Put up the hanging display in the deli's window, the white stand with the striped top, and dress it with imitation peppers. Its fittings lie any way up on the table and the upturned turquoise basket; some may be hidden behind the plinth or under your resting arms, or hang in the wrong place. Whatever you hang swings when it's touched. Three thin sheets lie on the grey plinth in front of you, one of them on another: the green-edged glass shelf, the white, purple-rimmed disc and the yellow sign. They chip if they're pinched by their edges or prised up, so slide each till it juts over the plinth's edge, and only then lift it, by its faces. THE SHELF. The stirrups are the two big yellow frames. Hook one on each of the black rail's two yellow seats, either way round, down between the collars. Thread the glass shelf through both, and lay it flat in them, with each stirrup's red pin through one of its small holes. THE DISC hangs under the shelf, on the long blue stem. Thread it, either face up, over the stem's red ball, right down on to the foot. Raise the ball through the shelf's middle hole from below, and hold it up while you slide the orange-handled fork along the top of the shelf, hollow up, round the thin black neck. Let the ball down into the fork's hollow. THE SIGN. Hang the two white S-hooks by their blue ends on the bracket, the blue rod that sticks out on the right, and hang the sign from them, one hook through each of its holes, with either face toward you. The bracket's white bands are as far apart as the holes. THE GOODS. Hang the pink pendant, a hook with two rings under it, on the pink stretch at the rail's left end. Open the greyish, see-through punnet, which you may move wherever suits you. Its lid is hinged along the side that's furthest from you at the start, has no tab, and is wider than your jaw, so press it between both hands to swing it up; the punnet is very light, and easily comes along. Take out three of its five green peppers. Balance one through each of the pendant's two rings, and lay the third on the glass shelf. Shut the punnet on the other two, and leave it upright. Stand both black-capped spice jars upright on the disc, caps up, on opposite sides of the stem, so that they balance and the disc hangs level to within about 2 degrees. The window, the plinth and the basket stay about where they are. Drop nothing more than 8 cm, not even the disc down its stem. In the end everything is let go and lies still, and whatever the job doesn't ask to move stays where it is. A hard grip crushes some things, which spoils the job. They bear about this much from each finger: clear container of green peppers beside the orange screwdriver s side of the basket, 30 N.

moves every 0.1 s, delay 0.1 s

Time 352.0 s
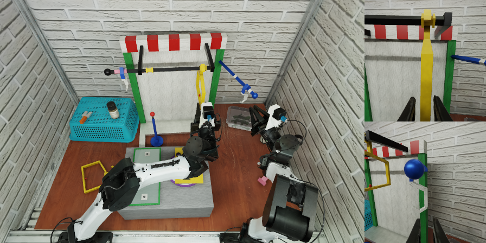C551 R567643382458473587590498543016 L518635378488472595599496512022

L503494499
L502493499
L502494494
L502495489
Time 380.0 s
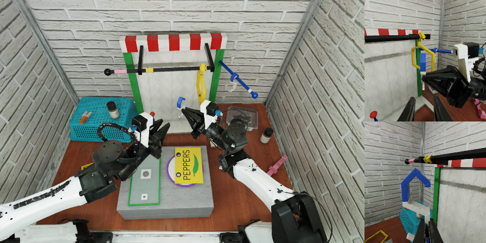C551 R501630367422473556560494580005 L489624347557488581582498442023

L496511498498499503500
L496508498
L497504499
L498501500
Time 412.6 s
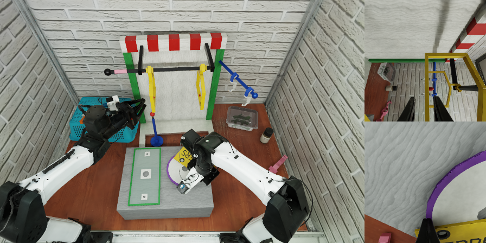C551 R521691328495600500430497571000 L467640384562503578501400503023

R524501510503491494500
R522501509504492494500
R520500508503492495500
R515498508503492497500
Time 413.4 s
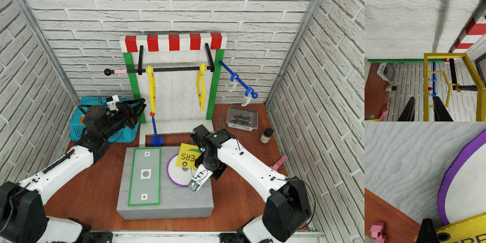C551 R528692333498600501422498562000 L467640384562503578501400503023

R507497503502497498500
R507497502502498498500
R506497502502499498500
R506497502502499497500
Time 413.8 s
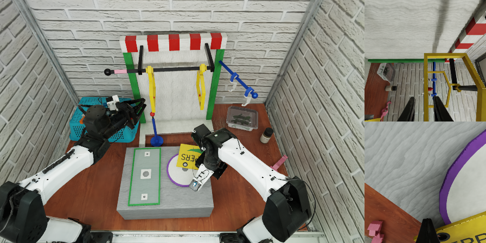C551 R529692333498600501420498560000 L467640384562503578501400503023

R506497501502500498500
R505497501
R504497500
R502497499
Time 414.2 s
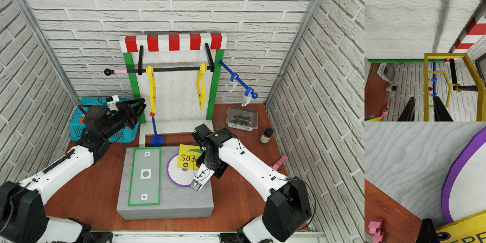C551 R530692334500600502420499560000 L467640384562503578501400503023

R500497498
R500498498
R499498498
R499499498
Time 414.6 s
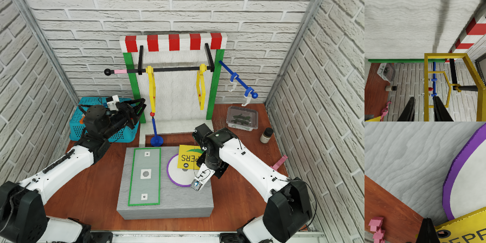C551 R530692334500600504420498560000 L467640384562503578501400503023

R499500498
hold
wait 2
R499491496
R499482492
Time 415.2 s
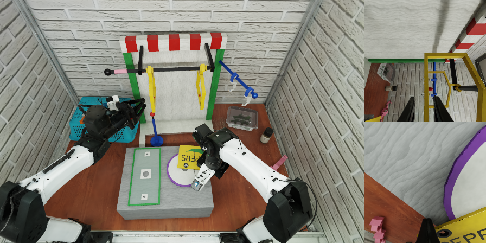C551 R531691334501600503420499560000 L467640384562503578501400503023

R498474492
R497469494
R497470499502501503514
R498472504503503506508
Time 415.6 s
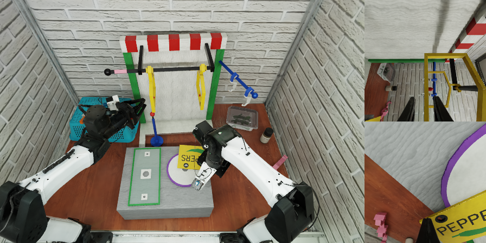C551 R530684333500600504420497560001 L467640384562503578501400503023

R497478513507504512519
R496482521511505517513
R494488529514506521521
R490493534516504523513
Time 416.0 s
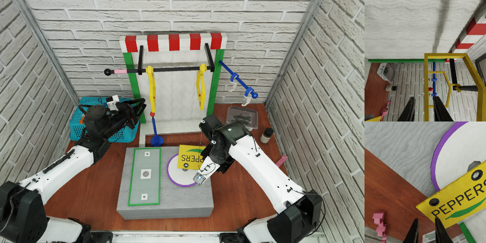C551 R531677336487598513425482564027 L467640384562503578501400503023

R487498537517503523508
R486498540518502524500
R486497542520502525500
R487494543521502526500
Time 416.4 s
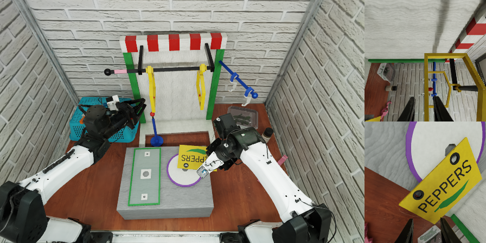C551 R531679343472593524434463565034 L467640384562503578501400503023

R489492543522501526500
R490490544523500526500
R493489543524499525500
R495487542524498524500
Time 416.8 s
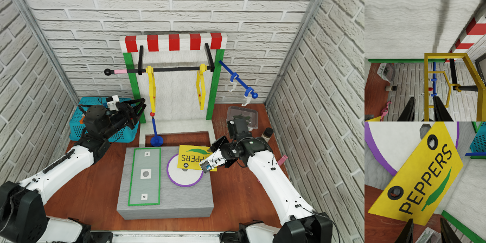C551 R531682352455580538448441562034 L467640384562503578501400503023

R499485540525497523500
R501483538525496522500
R504484534525494521500
R506485531524493519500
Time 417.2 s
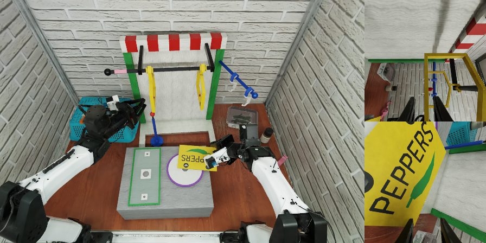C551 R533683361441562551464423552034 L467640384562503578501400503023

R508488527523492518500
R509490523523491517500
R508491518522491515500
R508491515522490514500
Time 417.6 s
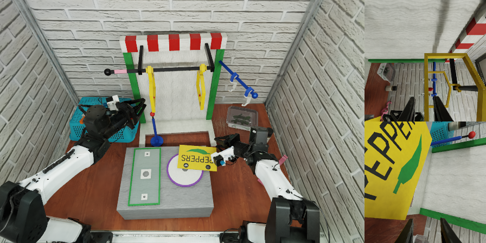C551 R538684368430541558478410537034 L467640384562503578501400503023

R507492511521490512500
R507493507519491511500
R506495502518491510500
R505497500517491510500
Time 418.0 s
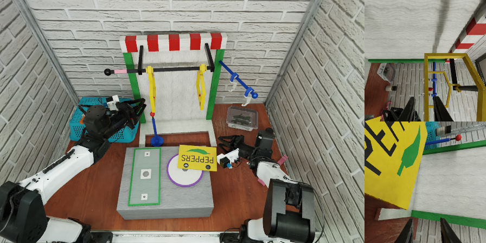C551 R541686370422525558487404524034 L467640384562503578501400503023

R505499497516491509500
R504499495515491508500
R502497492515491506500
R501497490515491505500
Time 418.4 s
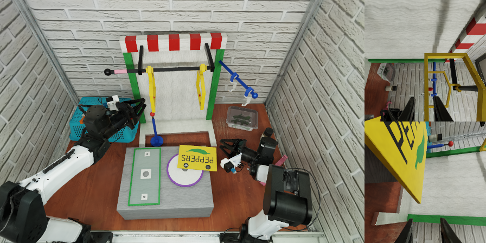C551 R543689369417512555495401514034 L467640384562503578501400503023

R500496492512493503500
R500496492511494502500
R500495493510495501500
R500499492508495501500
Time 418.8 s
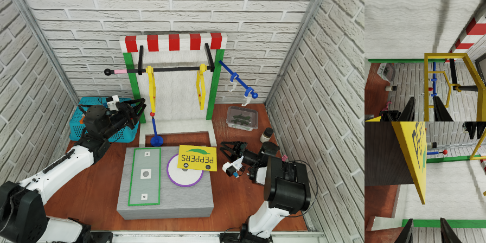C551 R543689367414505550497400505034 L467640384562503578501400503023

R500502491507495501500
R500503491506496501500
R500503490506496501500
R501501492505497501500
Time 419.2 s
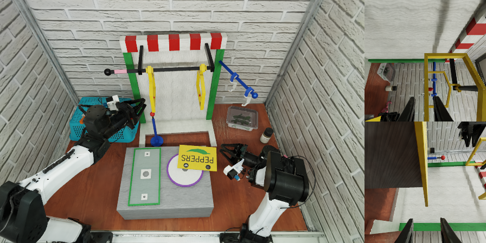C551 R543691364412502547499400502034 L467640384562503578501400503023

R501498495505498500500
R501497497504499500500
R500498498
R501500499
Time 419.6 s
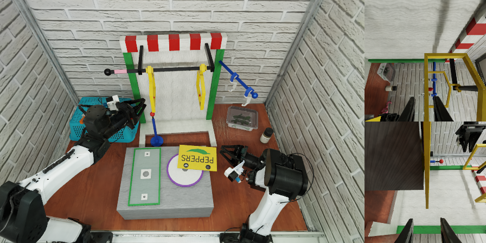C551 R543690363410500544499400498034 L467640384562503578501400503023

R501502500
R501502500
hold
hold
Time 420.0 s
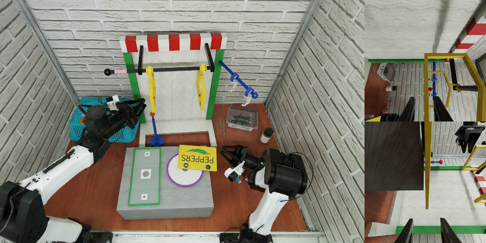C551 R543690363410499544499400497034 L467640384562503578501400503023

hold
hold
hold
R494501499499499500500
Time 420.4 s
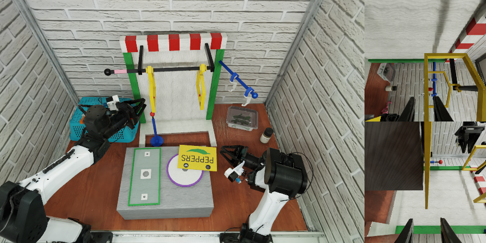C551 R543690363410499544499400497034 L467640384562503578501400503023

R489501497499497500500
R484500496500495500500
R481499495501494500500
R481498495502495499500
R483499496501496500500
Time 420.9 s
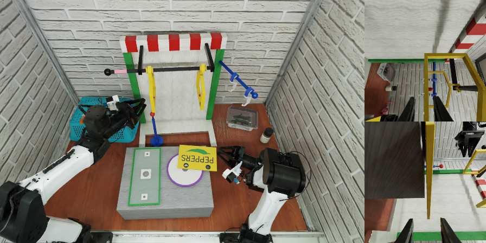C551 R538691361408500539500400499034 L467640384562503578501400503023

R486498497502497500500
R491497500502498499500
R492497500
R491497500502498499500
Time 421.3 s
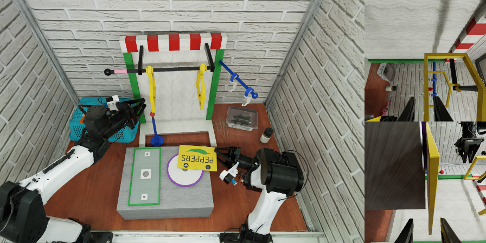C551 R535691360407500536500400499034 L467640384562503578501400503023

R489496499503498499500
R489495499504498499500
R493494500504499499500
R495494501504500499500
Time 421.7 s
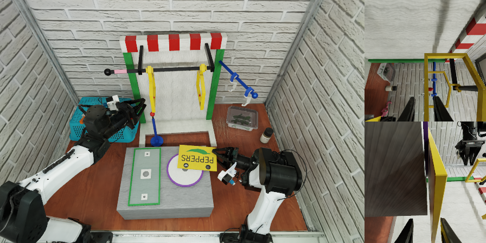C551 R532692359406500534500400501034 L467640384562503578501400503023

R497495501504500499500
R497495501504500499500
R497494501504500499500
R497495501504500499500
R498495501504500499500
R499495501503500499500
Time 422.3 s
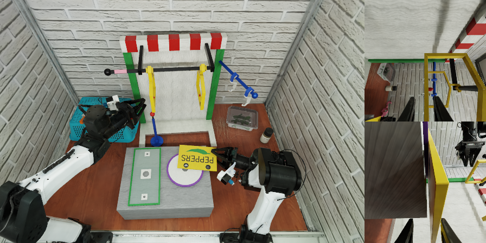C551 R532692359406500534500400500034 L467640384562503578501400503023

R500496501
R500498501
hold
hold
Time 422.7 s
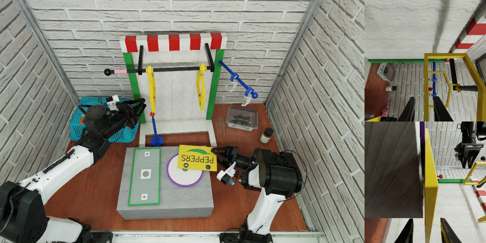C551 R532690359406500534499400496034 L467640384562503578501400503023

hold
hold
hold
hold
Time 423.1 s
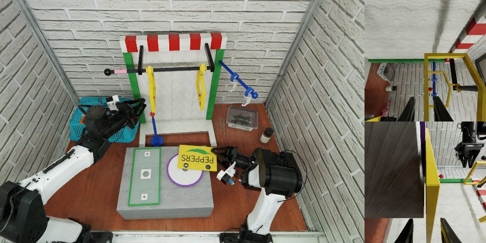C551 R532690359406500534499400497034 L467640384562503578501400503023

hold
hold
R499500500500500501481
R499500500500499501481
R499500500500499501489
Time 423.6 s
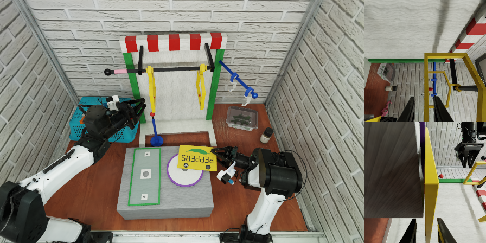C551 R531690360406500534499400496022 L467640384562503578501400503023

hold
R500501499499500500483
R500501499499500500484
hold
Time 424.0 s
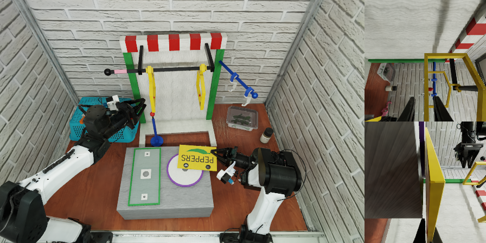C551 R531690360406499533500400497004 L467640384562503578501400503023

hold
hold
hold
hold
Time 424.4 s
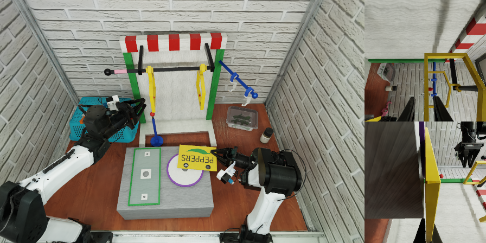C551 R531691360406499533500400498004 L467640384562503578501400503023

hold
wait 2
R500494499 L500506495505501507500
R500488499 L501511491509502513500
R500482499 L502516487513503518500
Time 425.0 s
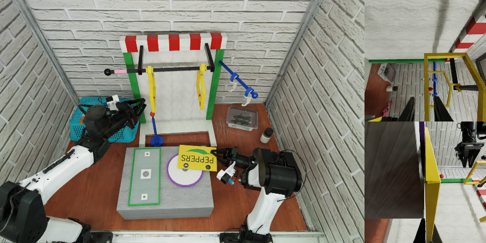C551 R531690360406500533500400498004 L467640384562503578504400501023

R500480500 L502520483514503521500
R500481501 L504517480516504522500
R501483502497500501497 L506511478518505522500
R504480505491503504497 L509508477519507521500
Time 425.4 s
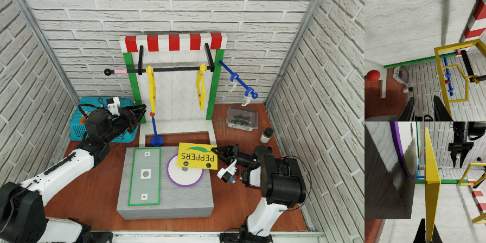C551 R531684359406500533499400496004 L467647381563507578526404488023

R507476507485506506497 L510508478519507521500
R510477510480509509496 L511508479519507521500
R511480513477511510497 L512507479520508521500
R514488515474513512496 L512506478520508521500
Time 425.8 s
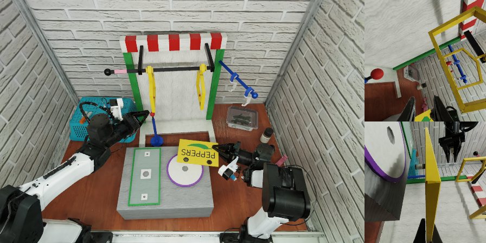C551 R532678359407499537503400506004 L469650377565507575541413473023

R514492516473513512496 L512506479520509520500
R515493515473513513497 L511506479519509520500
R515494514474513513497 L510508479519509520500
R515495514474513514496 L509509478519510520500
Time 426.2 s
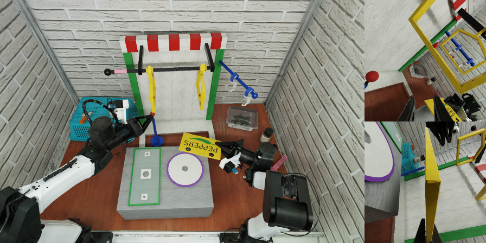C551 R535676361411500547515405528004 L472651374569507572554429454023

R515496514475513514496 L509512478518510520500
R514497513475513515497 L509513478518510520500
R514497513475513515497 L509514477518511520500
R514497512476513515496 L508515477518511520500
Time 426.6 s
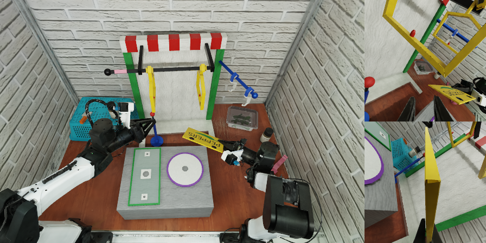C551 R538676364418502557531418549004 L475653370574507567561453437023

R515497512476513515497 L507515477517511520500
R515497512477513516496 L507515477517511520500
R515496512477513516497 L507516477517511520500
R515494512478513516497 L506517477517512520500
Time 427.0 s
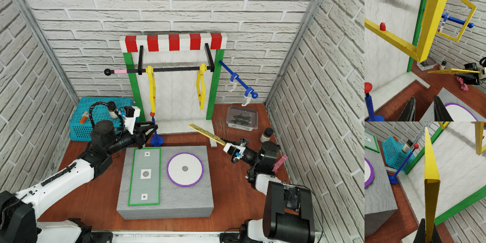C551 R541677366424506564545434560004 L477654366578509562562474426023

R514492512478513516497 L506518477517512520500
R514489513480513516497 L504516481512509514500
R514486514480513516496 L503513484507507509500
R512483514481513517496 L501511487502505505500
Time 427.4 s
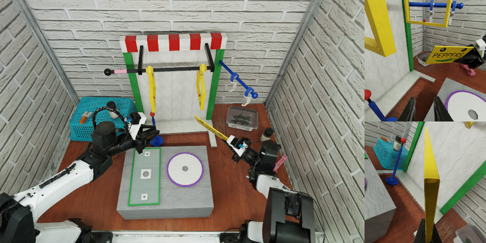C551 R543677368430511571560456566004 L478656363581512558558497419023

R511481513481513517496 L500508489500503503500
R509477513482513518496 L500507489499503502500
R508474513482513519496 L500507490498503501500
R506471512483512519497 L501506492498502500500
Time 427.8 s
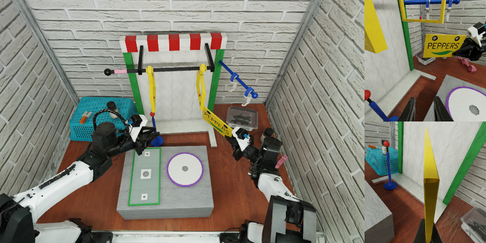C551 R546675370438516577574479564004 L478657362582513556557501418023

R505469512483512519497 L501505495
R505468511484512519497 L501503497
R504469511485511518497
R504475509489509514497
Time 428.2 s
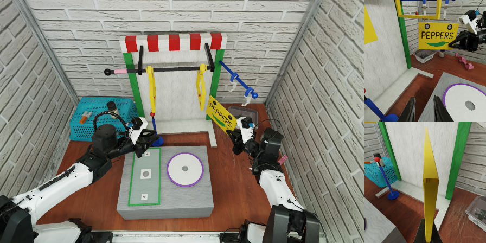C551 R547669373443521580582504557004 L478659360582514555555500417023

R505477508491508513496
R505479508493507511497
R504476508496506510497
R505474509498505508497
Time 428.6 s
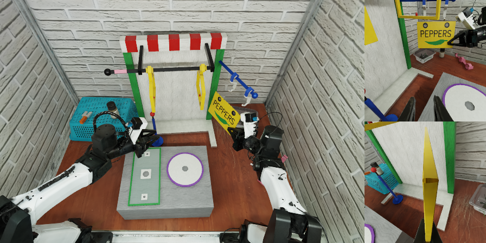C551 R549667374447526581585523548004 L478659360582514555555500417023

R506475509499504508496
R507475510500504508497
R507477510500504507497
R506480510501503505497
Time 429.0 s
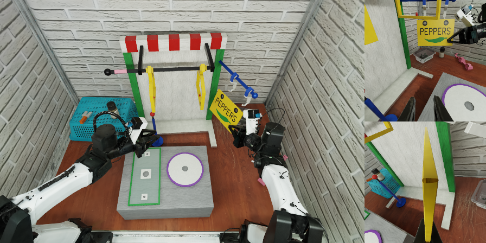C551 R549664375448527581585530544004 L478659360582514555555499417023

R506482509503502503497
R505484508504502502496
R504484508505502501496
R504483508505501501496
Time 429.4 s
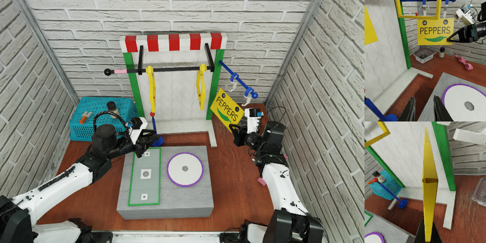C551 R550664375449528581584534542004 L478659360583514555555499417023

R504483507505501500497
R503483507505501500496
R502486505505500500497
R501492503504500500497
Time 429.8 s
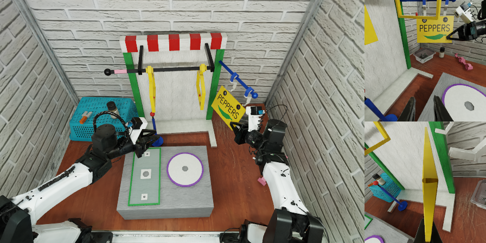C551 R550661377449526582585533542004 L478659360583514555555499417023

R501496502
R500499500
hold
hold
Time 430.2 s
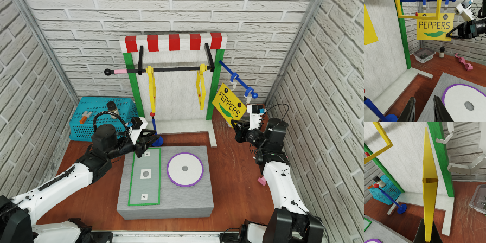C551 R551659378450523583585532542004 L478659360583514555555499417023

R499502499
R499502499
R499502499
R499502499
R499502499
R499502499
hold
R502503501
R504504502
R506505503499501499496
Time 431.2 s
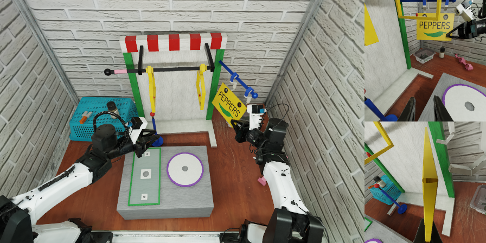C551 R551659378449523583585532543004 L478659360582514555556499417023

R508505504
R505503503
R503501502
hold
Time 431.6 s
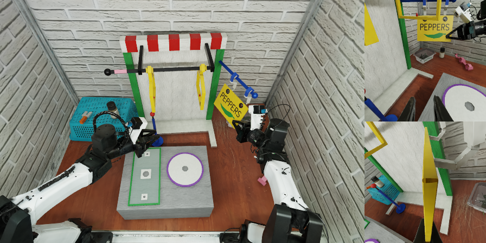C551 R553662378450525583585534541004 L478659360582514555556499417023

R500498501
R500498501
R500498501
R500498501
R500498501
R500498501
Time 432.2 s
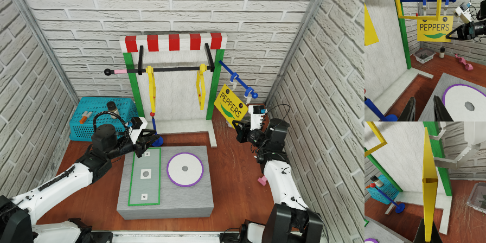C551 R553662378450525583585532541004 L478659360582514555556499417023

R500498501
R500498501
R500497501
R500497500
hold
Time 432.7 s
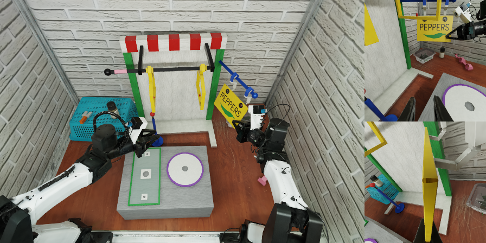C551 R553661379450525583585532542004 L478659360582514555556499417023

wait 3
R502501501
R504503502
R507504503
R508505504501501499497
